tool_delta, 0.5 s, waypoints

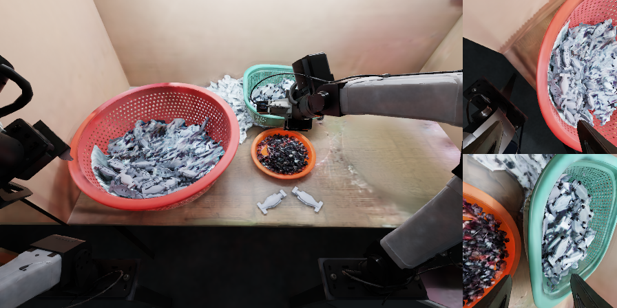R 172 448 497, -9 75 65, 6 -65 76, 62. L -315 317 205, -9 94 33, 63 -20 75, 78. Camera 568, 0 79 61, 100 0 0

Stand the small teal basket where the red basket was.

R492488549503495499499 L502500499500501496501
